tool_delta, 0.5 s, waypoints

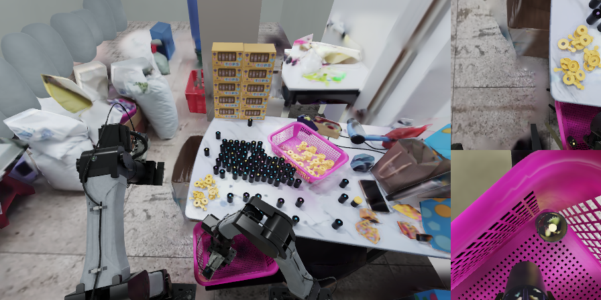R -27 939 228, -17 94 -29, -85 1 53, 27. L -246 529 379, 1 87 50, 100 0 -2, 92. Camera 846, 0 74 68, 100 0 0

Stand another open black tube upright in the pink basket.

R500501532500500500489 L500500500
